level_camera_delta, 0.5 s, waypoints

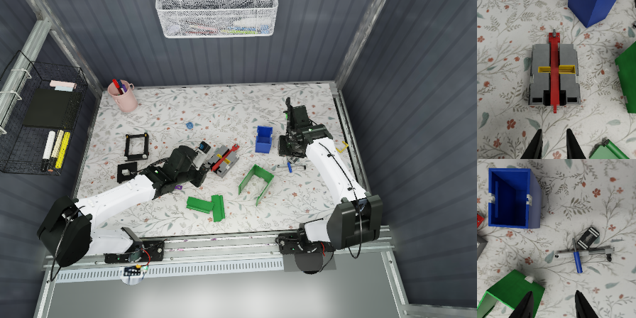R 180 809 455, -7 93 36, 99 9 -5, 39. L -120 854 405, 44 73 53, 78 -2 -62, 22. Camera 965, 0 89 46, 100 0 0

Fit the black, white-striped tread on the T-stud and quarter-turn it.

R540568534475558501501 L435479428542503469499
